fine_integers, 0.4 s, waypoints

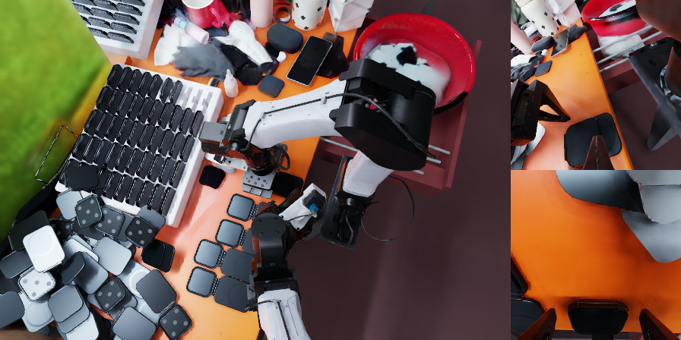R 189 -203 19, -24 0 -97, 3 -100 -1, 78. L 125 -175 65, -2 -89 -45, -92 20 -35, 0. Camera 146 7 770, 11 -28 -96, -93 -36 0
18870,-20284,1945,-31143,-445,3767,7838,12496,-17485,6525,12279,-19022,11548,0

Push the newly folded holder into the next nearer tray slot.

18195,-20355,973,-31152,-435,4077,7886,14056,-12083,5655,12719,-20095,10840,0
